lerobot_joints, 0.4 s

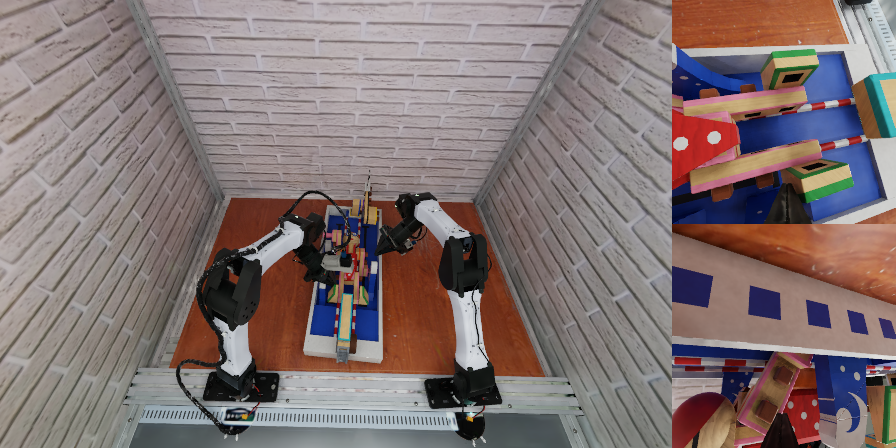R joints 10 137 121 -83 -43 81, 395 -91 101, -28 64 -72, -93 -36 4, 0. L joints -26 109 85 -70 40 76, 262 60 125, -33 -55 -76, -94 25 22, 0. Camera -118 50 890, 63 1 -78, 2 -100 1
{"right_j1.pos": 9.6, "right_j2.pos": 136.5, "right_j3.pos": 121.1, "right_j4.pos": -83.0, "right_j5.pos": -42.6, "right_j6.pos": 80.6, "right_grip.pos": 0, "left_j1.pos": -25.8, "left_j2.pos": 108.9, "left_j3.pos": 85.2, "left_j4.pos": -69.6, "left_j5.pos": 39.9, "left_j6.pos": 76.2, "left_grip.pos": 0}

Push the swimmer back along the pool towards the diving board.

{"right_j1.pos": 9.6, "right_j2.pos": 136.5, "right_j3.pos": 121.1, "right_j4.pos": -83.0, "right_j5.pos": -42.6, "right_j6.pos": 80.6, "right_grip.pos": 0, "left_j1.pos": -27.4, "left_j2.pos": 105.0, "left_j3.pos": 82.0, "left_j4.pos": -70.4, "left_j5.pos": 38.7, "left_j6.pos": 78.3, "left_grip.pos": 0}
